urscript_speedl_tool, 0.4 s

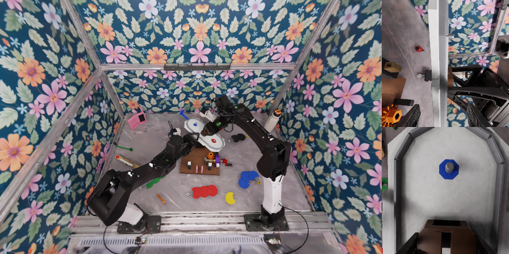R 88 678 532, -55 82 15, 62 27 74, 58. L 27 671 481, 60 26 75, 32 -95 7, 53. Camera 883, 0 77 64, 100 0 0

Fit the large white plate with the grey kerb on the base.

speedl(in_tool([0.000, 0.000, 0.000, 0.00, 0.00, 0.00]), a=5) # right
rq_move(138) # right
speedl(in_tool([-0.002, 0.000, -0.084, 0.00, 0.00, 0.00]), a=5) # left
rq_move(109) # left
